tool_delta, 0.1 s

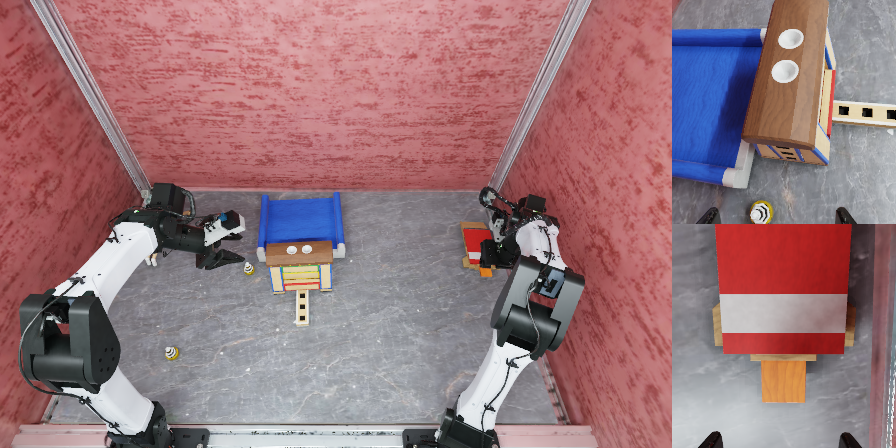R 419 814 536, 2 97 26, 100 0 -6, 57. L -229 704 506, 72 65 25, 21 14 -97, 56. Camera 893, 0 77 64, 100 0 0

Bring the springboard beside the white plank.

R499501515500500500501 L500500500500500500501
